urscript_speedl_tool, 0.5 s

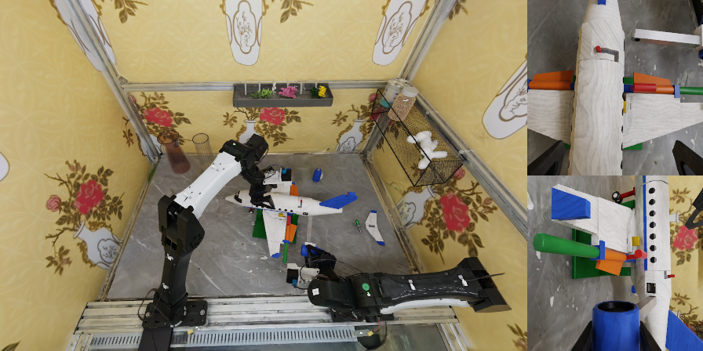R 147 705 257, -33 42 85, 9 -88 47, 36. L 30 631 433, 55 83 -11, -13 -4 -99, 92. Camera 849, 0 77 64, 100 0 0

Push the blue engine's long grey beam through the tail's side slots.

speedl(in_tool([-0.007, 0.003, 0.014, 0.01, 0.00, 0.00]), a=5) # right
rq_move(194) # right
speedl(in_tool([-0.001, -0.024, 0.015, -0.01, 0.00, 0.03]), a=5) # left
rq_move(3) # left
